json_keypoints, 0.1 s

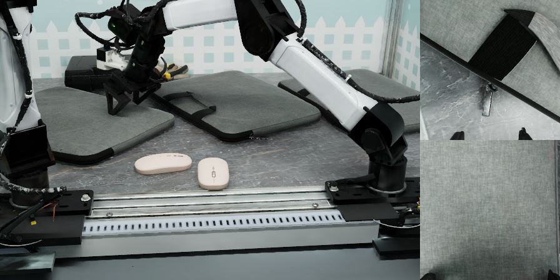R 389 169 45, 30 37 -88, 77 -63 0, 78. L 251 444 75, 30 -7 -95, -21 -98 1, 40. Camera -865 74 502, 91 -7 -40, -8 -100 0
{"right": {"points": [352.5, 124.4, 150.0, 350.7, 199.8, 44.6, 426.6, 137.8, 44.5]}, "left": {"points": [215.4, 452.5, 189.1, 244.7, 414.5, 75.1, 257.2, 473.5, 74.6]}}

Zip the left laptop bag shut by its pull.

{"right": {"points": [348.4, 119.8, 127.7, 341.4, 188.7, 18.1, 417.3, 126.7, 18.2]}, "left": {"points": [216.4, 451.8, 190.9, 238.5, 413.9, 75.3, 253.9, 471.8, 74.8]}}
